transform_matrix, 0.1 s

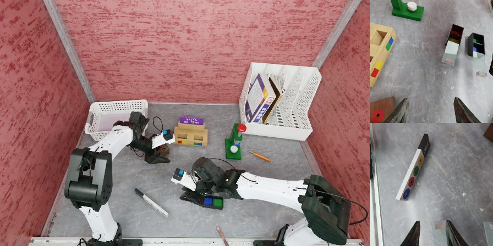R 181 55 88, 8 64 -77, 96 -27 -11, 37. L 331 130 123, 0 -75 -66, -99 -10 12, 59. Camera -128 71 884, 64 -2 -77, 0 -100 2
right matrix: 0.276 0.957 0.085 0.181 0.726 -0.265 0.635 0.055 0.631 -0.113 -0.768 0.088; gripper: 0.037
left matrix: 0.153 -0.988 -0.003 0.331 -0.657 -0.100 -0.747 0.130 0.738 0.116 -0.665 0.123; gripper: 0.059

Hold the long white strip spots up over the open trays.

right matrix: 0.369 0.915 0.166 0.186 0.715 -0.393 0.578 0.101 0.594 -0.095 -0.799 0.098; gripper: 0.036
left matrix: 0.184 -0.983 -0.007 0.335 -0.629 -0.113 -0.769 0.127 0.755 0.146 -0.639 0.122; gripper: 0.060
